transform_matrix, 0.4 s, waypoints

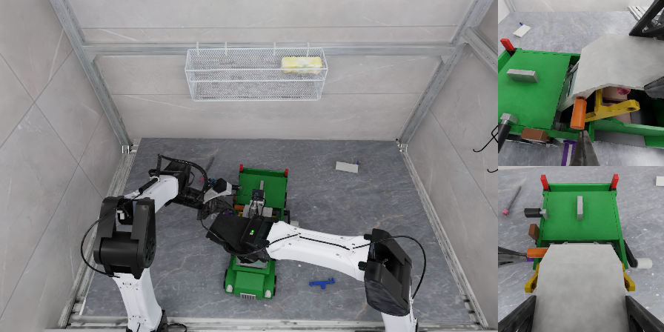R 282 48 159, 72 -11 -69, -15 -99 0, 84. L 352 128 125, -1 -88 -48, -100 1 1, 0. Camera -111 65 899, 63 0 -78, 0 -100 0
right matrix: 0.680 -0.147 0.719 0.282 -0.102 -0.989 -0.106 0.048 0.726 -0.001 -0.687 0.159; gripper: 0.084
left matrix: -0.001 -1.000 -0.012 0.352 -0.480 0.011 -0.877 0.128 0.877 0.005 -0.480 0.125; gripper: 0.000

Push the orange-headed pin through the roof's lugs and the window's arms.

right matrix: 0.679 -0.147 0.719 0.282 -0.102 -0.989 -0.106 0.048 0.727 -0.002 -0.687 0.160; gripper: 0.043
left matrix: -0.004 -1.000 -0.004 0.352 -0.480 0.005 -0.877 0.130 0.877 -0.002 -0.480 0.123
